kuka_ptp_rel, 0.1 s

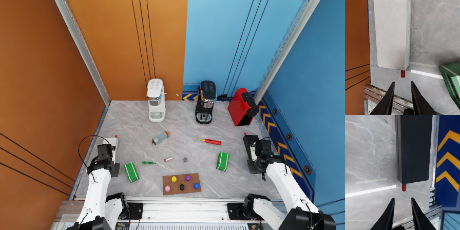R joints -9 57 34 -48 16 -12, 192 -385 74, 26 -32 -91, -4 -95 32, 33. L joints 16 51 31 -48 -14 17, 171 400 70, 26 33 -91, 6 -94 -33, 33. Camera -123 59 877, 64 1 -76, 1 -100 0

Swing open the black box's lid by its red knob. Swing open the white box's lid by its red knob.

R: PTP_REL {A1 -0.06, A2 0.02, A3 0.04, A4 -0.08, A5 -0.14, A6 -0.07}
R: GRIP(32.2)
L: PTP_REL {A1 -0.07, A2 0.03, A3 -0.13, A4 0.11, A5 -0.11, A6 -0.06}
L: GRIP(32.0)
